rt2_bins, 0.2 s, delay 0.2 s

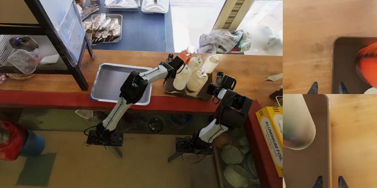R 380 -389 43, 64 -6 -77, -14 -99 -4, 24. L 472 -90 60, 60 -5 -80, -9 -100 -1, 31. Camera -192 44 947, 47 3 -88, 9 -100 1

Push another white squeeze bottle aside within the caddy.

0 129 128 127 128 128 128 194 133 127 123 128 128 128 172
